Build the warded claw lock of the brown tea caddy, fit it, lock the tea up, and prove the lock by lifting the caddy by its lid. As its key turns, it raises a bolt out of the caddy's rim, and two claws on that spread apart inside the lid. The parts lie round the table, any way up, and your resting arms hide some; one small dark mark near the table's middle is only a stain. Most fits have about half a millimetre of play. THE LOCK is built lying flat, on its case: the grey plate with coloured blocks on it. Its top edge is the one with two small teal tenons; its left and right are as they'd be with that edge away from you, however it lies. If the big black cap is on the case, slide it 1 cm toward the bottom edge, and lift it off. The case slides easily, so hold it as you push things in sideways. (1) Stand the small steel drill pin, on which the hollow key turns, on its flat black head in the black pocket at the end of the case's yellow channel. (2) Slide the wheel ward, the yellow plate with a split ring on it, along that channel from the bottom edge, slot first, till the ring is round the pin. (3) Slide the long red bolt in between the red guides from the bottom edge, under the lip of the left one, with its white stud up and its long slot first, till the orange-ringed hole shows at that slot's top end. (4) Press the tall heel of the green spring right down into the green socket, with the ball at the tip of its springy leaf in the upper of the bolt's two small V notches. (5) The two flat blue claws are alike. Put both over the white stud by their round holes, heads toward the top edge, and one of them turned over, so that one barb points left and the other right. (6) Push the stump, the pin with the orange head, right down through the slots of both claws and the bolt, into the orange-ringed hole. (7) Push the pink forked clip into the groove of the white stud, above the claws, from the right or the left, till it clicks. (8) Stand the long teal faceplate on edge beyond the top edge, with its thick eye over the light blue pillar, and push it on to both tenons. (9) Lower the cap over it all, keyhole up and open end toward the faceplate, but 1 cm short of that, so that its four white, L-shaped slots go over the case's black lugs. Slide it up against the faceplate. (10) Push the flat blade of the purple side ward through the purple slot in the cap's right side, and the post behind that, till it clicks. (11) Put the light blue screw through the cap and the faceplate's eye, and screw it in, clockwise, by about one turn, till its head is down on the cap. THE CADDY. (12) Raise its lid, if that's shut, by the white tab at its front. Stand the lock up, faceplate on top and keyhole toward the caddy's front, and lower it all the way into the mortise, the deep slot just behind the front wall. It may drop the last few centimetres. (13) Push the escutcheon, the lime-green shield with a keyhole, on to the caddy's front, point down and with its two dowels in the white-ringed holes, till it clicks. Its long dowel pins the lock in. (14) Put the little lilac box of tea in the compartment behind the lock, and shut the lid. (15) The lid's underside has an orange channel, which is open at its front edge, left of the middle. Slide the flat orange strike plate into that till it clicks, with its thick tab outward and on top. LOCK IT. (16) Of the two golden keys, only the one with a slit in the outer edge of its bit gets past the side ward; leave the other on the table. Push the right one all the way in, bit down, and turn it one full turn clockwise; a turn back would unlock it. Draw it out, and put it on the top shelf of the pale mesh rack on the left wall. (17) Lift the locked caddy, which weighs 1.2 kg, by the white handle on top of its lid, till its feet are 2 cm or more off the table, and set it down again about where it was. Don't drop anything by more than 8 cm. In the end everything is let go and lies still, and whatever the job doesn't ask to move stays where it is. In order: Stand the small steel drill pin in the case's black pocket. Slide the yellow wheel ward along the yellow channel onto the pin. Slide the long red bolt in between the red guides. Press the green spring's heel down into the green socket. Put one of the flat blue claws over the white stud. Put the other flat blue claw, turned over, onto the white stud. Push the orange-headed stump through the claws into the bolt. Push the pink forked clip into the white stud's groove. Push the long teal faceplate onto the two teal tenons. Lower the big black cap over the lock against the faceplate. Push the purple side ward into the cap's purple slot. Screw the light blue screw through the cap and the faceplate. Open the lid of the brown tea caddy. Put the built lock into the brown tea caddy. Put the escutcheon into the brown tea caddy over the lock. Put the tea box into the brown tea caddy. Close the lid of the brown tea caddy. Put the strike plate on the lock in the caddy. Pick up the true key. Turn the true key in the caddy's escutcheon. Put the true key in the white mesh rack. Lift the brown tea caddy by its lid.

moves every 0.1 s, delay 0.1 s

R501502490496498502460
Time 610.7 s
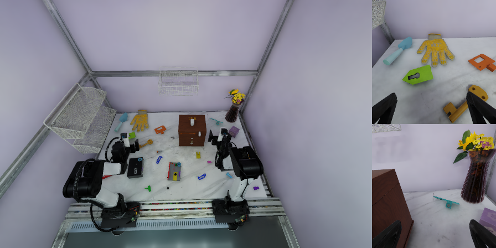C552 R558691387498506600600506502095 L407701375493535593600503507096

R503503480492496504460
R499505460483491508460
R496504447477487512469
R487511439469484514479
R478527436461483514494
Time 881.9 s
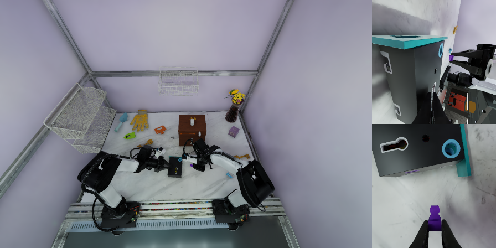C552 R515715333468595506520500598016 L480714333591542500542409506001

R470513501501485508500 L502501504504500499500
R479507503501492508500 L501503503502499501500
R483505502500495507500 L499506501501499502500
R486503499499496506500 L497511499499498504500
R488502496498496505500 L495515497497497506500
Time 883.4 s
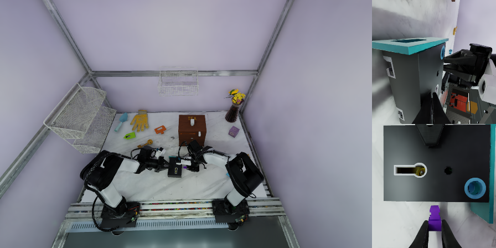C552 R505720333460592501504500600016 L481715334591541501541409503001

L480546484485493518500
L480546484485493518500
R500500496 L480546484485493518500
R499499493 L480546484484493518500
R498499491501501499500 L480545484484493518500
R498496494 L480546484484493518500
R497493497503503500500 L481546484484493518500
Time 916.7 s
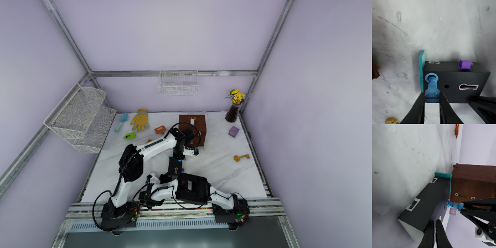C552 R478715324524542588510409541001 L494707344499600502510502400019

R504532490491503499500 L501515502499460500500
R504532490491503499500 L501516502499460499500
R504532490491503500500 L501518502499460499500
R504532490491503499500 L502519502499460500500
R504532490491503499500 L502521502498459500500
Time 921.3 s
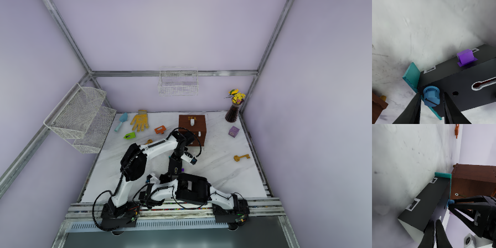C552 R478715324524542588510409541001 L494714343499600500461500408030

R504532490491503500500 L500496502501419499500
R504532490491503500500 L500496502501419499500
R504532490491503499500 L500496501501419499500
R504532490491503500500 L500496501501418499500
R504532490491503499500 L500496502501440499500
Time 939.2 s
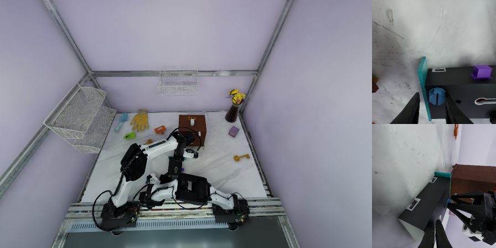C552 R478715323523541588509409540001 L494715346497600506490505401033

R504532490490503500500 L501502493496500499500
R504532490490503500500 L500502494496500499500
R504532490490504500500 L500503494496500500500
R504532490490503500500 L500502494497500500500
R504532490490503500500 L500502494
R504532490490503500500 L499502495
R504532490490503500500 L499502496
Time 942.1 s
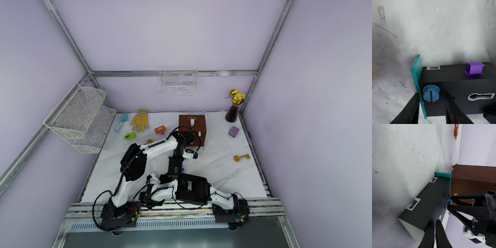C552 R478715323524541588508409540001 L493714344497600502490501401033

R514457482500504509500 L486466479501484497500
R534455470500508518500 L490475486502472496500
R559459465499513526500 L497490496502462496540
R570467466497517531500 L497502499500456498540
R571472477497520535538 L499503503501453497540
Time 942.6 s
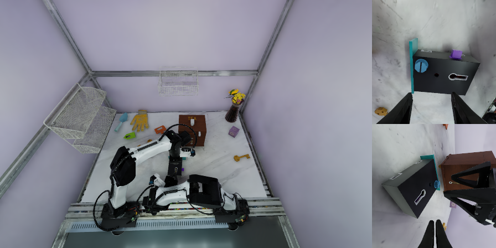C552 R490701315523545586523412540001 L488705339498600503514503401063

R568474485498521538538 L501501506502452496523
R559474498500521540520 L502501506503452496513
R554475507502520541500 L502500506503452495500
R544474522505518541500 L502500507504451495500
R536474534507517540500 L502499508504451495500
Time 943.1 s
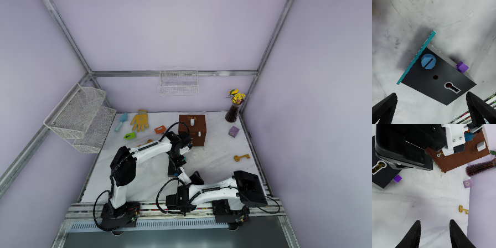C552 R517689313518557580569434532039 L487707339497600502564503423095

R523472550511515540500 L502497509504451494500
R512469562515512538500 L502496509505451494500
R500467573518508533500 L501497509505453494500
R488465580520505531500 L501496509505455494500
R474466580520500527500 L501495510505463495500
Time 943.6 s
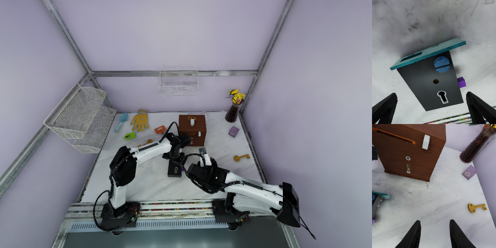C552 R533681334514556582596472503039 L487709339498600502595502468095

R467466578520497524500 L501494510504471495500
R467469562518495520500 L501494510504481496500
R471471547516495517500 L501494509504489497500
R476470529514495514500 L501493508504494498500
R482472519512497511500 L501493507504496498500
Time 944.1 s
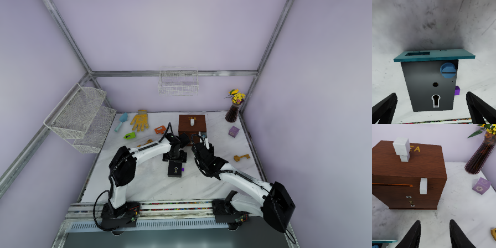C552 R528678357506546588600491498039 L486709340500600503600501495095

R486476512509497508500 L501493507504497498500
R489479510508498507500 L501493507504497498500
R490481509507499507500 L500494506503498499500
R491481509507499506500 L499496505
R493483508506499506500 L499499504
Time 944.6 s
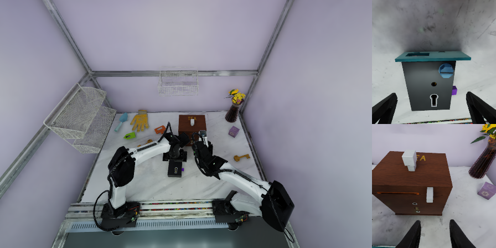C552 R526676358503544590600494499039 L487708341501600505600499497095

R494486506505500505500 L500499503
R497490504503500503500 L501499502
R499495502
hold
hold
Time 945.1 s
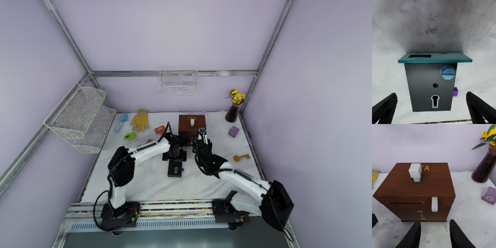C552 R524672360501539592600499500039 L486708341500600506600500498095

R501502499
R501502499
R501502499
R501502499
R501502499 L500502499
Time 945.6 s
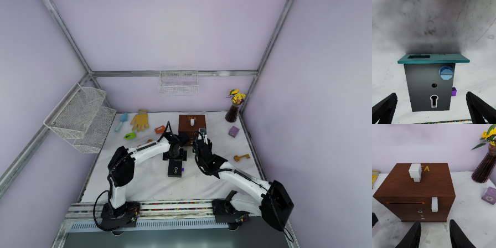C552 R524672360501539592600499500039 L487707342501600507600499498095

R500502499 L500502499
R501502499 L500502499
R501502499 L500502499
R501502499 L500502499
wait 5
R500507508
R500512516
R499511515
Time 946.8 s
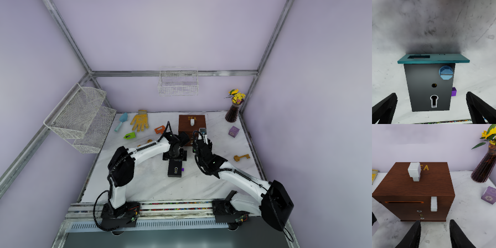C552 R525673361501540592600499499039 L487707342501600507600499498095

R497511516
R496507515502498502500
R497508516
R497508514
R496506512
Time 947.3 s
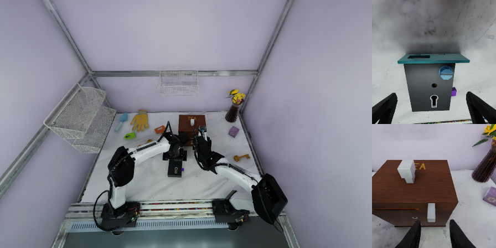C552 R526677367503541591600498498039 L487707342501600507600499498095

R496505511
R496504510
R496502508
R497501508
R497500509
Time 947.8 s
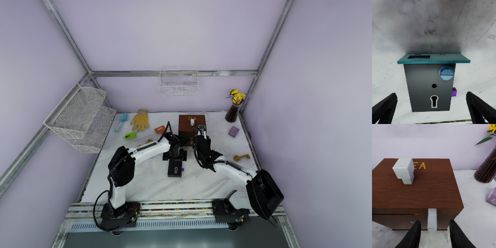C552 R525679370502541591600498499039 L487707342501600506600499498095

R497500508502500501495
R497498506502499501495
R496496505502499502494
R497494504503499502494
R497495504503500502494
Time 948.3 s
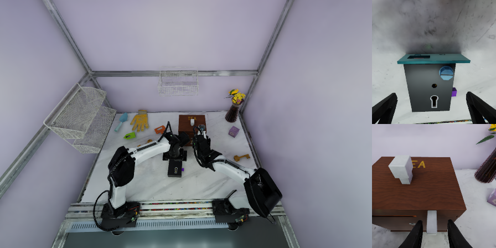C552 R525681371502542591600497499030 L487707342501600506600499498095

R497495504503500502494
R498496503502500502494
R498497502501500501494
R499498501501500501494
R499499501500500500494
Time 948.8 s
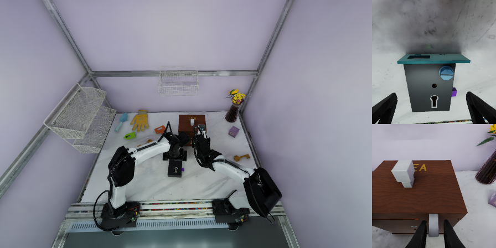C552 R525680372501540592600499499021 L487707342501600506600499498095

R499499501500500500494
R500499501500500500494
R500499500500500500494
R500499500500500500495
R501499500500500500495
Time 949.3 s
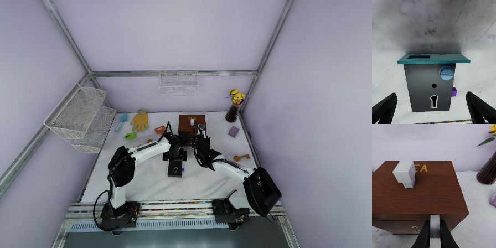C552 R524680372501540592600499499012 L487707342501600506600499498095

R501499500500500500495
R501499500500500500495
R501500500500500500507
hold
hold
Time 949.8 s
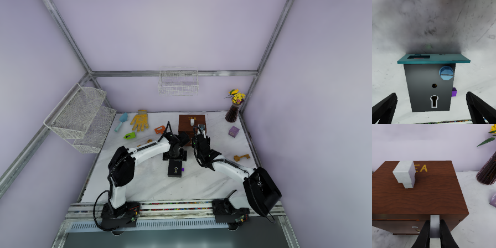C552 R524680372501540592600499499012 L487707342501600506600499498095

hold
R501496501
R501492501
R501482504
R500472506
R500461510
R501451514504501500500
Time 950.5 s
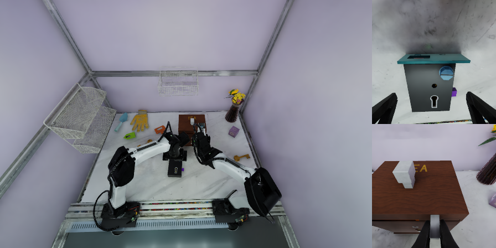C552 R524678373500543590600498501012 L487707342501600506600499498095

R502444520507502501500
R502442525508502502500
R502446530508502502500
R501451532507502501500
R501456534506502501500 L499505503
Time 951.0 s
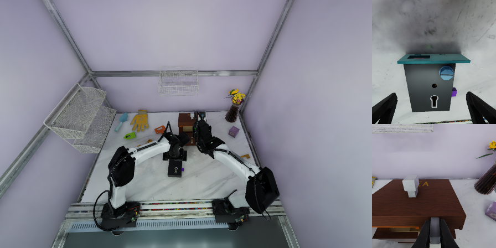C552 R524662381500543590600499501012 L487707342501600506600499498095

R500458535506501500500 L499511506
R500463537506501500500 L499515509
R500466539506501500500 L499518512500501499500
R500470541506500500500 L499517512
R500473542506500500500 L501514510
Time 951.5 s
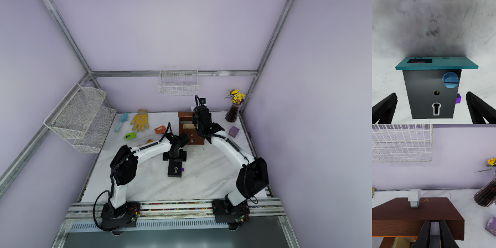C552 R524651397501542591600499500012 L485712343499600504600501498095

R500477542506500500500 L503511508
R500481538505500500500 L504509507
R500484531505500500500 L503508506
R500487525505501500500 L502507505
R500489521505501500500 L502506505
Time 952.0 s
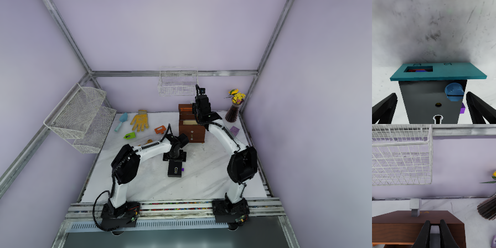C552 R524648411500541591600500500012 L486716344500600505600500497095

R500489520505501500500 L502506505
R499490518505501500500 L502505505
R499490513505501500500 L501504505
R500490512505501500500 L501505505
R500490512505501500500 L501506505
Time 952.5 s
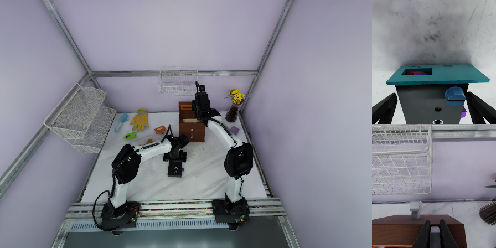C552 R524648416500541591600500500012 L486717344500600505600500497095

R500491513505501500500 L501507504
R500491512505501500500 L501509505
R499491510505501500500 L501509505
R499491509505501500500 L501507505
R500490507505501500500 L501504505
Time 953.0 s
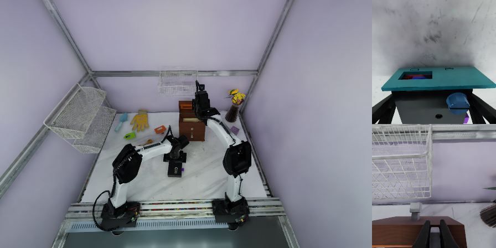C552 R524648418500541591600500500012 L486719344500600505600500497095

R499490506505501500500 L502502505
R499490506505501500500 L502501505
R499490506505501500500 L501501505
R500491505504501500500 L501501505
R500491504504501500500 L501501504
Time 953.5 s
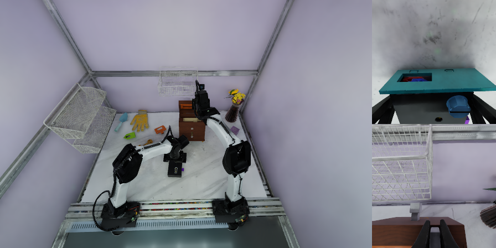C552 R524648419500540592600499500012 L486720345501600505600500497095

R500491503504501500500 L500501502
R500491502504501500500
R501491501503501500500
R501492500503501500500
R501493500
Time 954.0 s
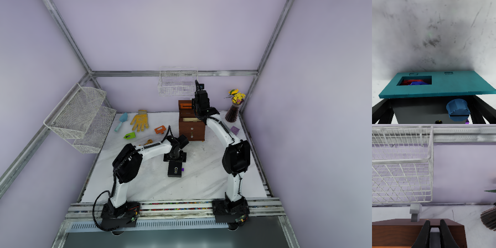C552 R524648420500539592600499500012 L486720345501600506600499497095

R501494500
R501495500
R501495499
R501496499
R501497499
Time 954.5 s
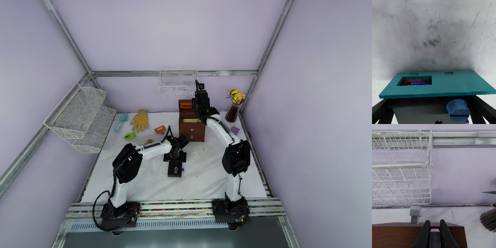C552 R524647420501537593600499500012 L486720345501600506600499497095

R501497499
R500498499
R500499498
hold
hold
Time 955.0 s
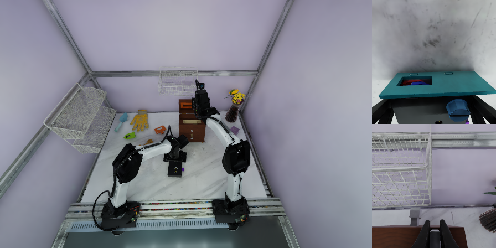C552 R524646421501536593600499499012 L486720345501600506600499497095

hold
R500501498
R500501498
R500501498
R499501498
R499501498
R500501498
R500500497497500501500
R500500497497500501500
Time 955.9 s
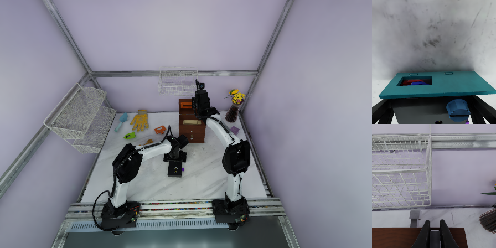C552 R524646421501536593600499499012 L486720345501600506600499497095

R499500496496500501500
R499500496495500501500
R499500496494500501500
R499500496494500501500
R499500498494499501500
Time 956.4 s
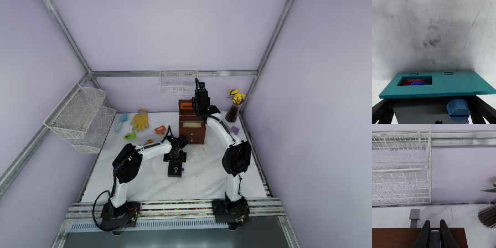C552 R524645418501542591600499499012 L486720345501600506600499497095

R499501500495500501500
R499502501495500501500
R500502503496501501500
R501502504496502501500
R501503503496501501500
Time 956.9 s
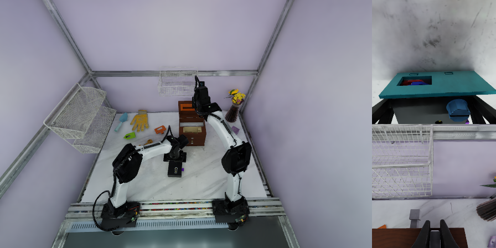C552 R524644416500548588600498500012 L486720345501600506600499497095

R501504507497501501500
R501506511
R500507514
R500507516
R501507516
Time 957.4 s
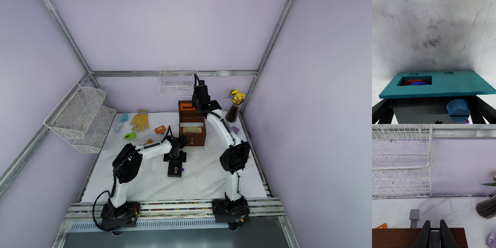C552 R524644416501551586600498500012 L486720345501600506600499497095

R501505514
R501504512
R501504512
R501504512
R501504512
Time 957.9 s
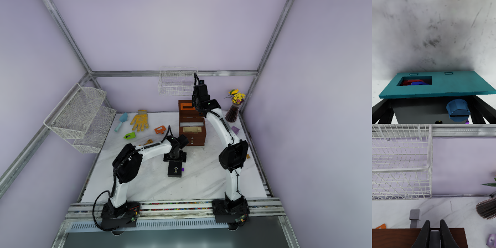C552 R524645418501552586600498500012 L486720345501600506600499497095

R501503511
R501503511
R501503511
R501503511
R501503510
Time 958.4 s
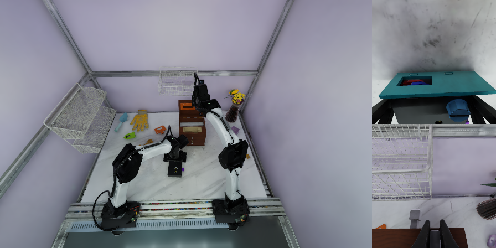C552 R524645419501552586600498500012 L486720345501600506600499497095

R500503507
R499502505
R499502504
R499502502
R499501501
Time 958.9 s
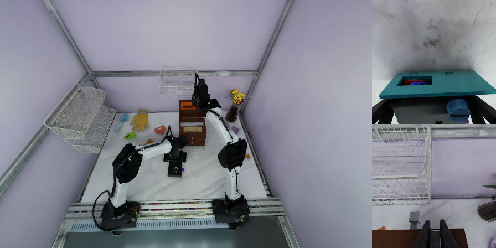C552 R525645421501551586600499500012 L486720345501600506600499497095

hold
hold
hold
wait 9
R500501499499500500518 L501500500500500500460
R500501499499500500518 L500500500500500500460
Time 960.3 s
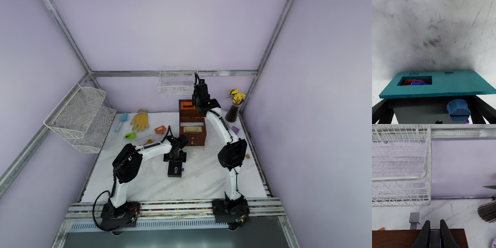C552 R525644421501549587600500499018 L486720345501600506600499497087

R500505498498500499511 L501500500500500500460
R500517496494499498500 L501500500500500500460
R500520495492499497500 L501500500500500500460
R500520495492498498500
R499519495493498498500
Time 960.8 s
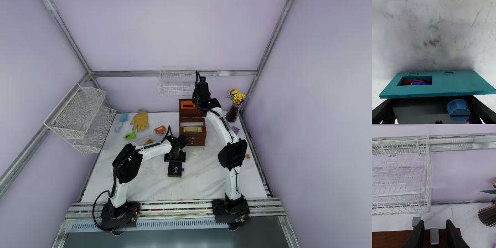C552 R525641422502546589600501498029 L486720345501600506600499497087

R499516497494498498500
R497511498496498499500
R498504499
R498501500
hold
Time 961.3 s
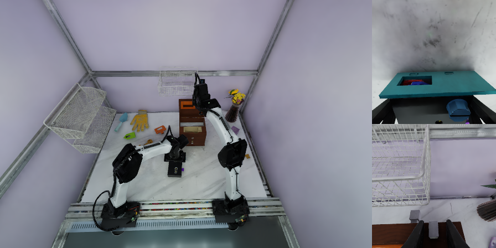C552 R525645421501551586600499499029 L486720345501600506600499497087

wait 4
L500497499
L500494498
L500481492
L500469487
L501451485502500500490
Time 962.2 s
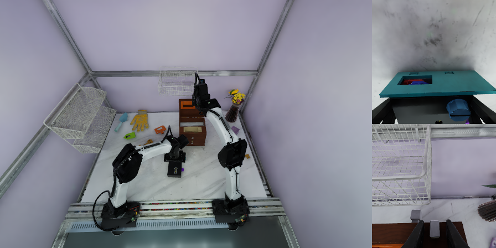C552 R525645421501551586600500499029 L485720344500600504600500497087

L504435485505500498490
L508419499513502495490
L509411511518503493490
R499498498 L509412522522503493490
R498496495 L508417526524503494490
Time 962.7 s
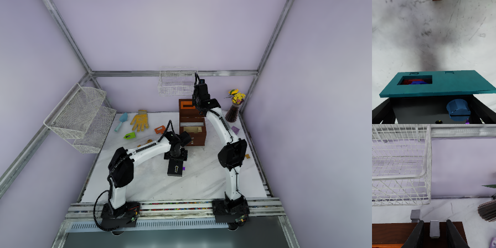C552 R525646421501551586600499499029 L489700343501599512600499494087

R499487485 L508420528526504495490
R501475475 L508420529528504495490
R511467462 L511418533531504494490
R522462452502499502500 L512417537533502494490
R539475451502497503500 L514417541536501493490
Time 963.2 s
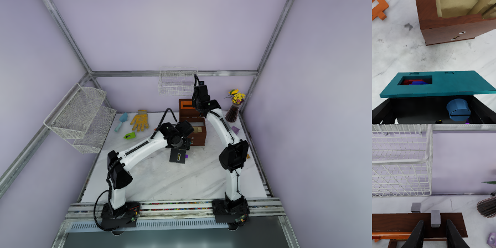C552 R526645413500554584600498501029 L494673354507591540599497488087

R547491456501495504500 L517420545538499493490
R551509461501493505510 L520429549539496493490
R544515465501491506510 L524432553541494492490
R531518463503487507506 L527437557542492491490
R523514461505485507500 L528437559544489489490
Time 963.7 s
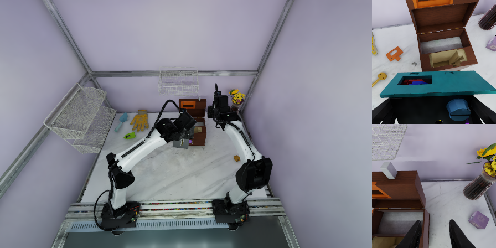C552 R547653397497559580600502503038 L499656366509573568599500487087

R514514457506484508500 L528439560545486486490
R506514455507483508500 L527441560545484483490
R492517454507483509500 L522456551540484483490
R482520454507483509500 L516473543535484483490
R471518459507484508500 L508486528526487485490
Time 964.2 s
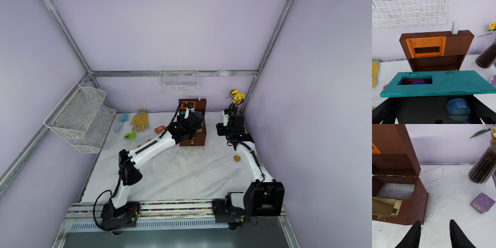C552 R555669378480560577598512516039 L509651384503543590600500496087

R465515463507486508500 L503489518521491486490
R469504476508489506500 L500482510517493486490
R474497485507492505500 L499474508516494485490
R486489495506496504500 L499475505512496486490
R492488499505498504500 L498477504510498487490
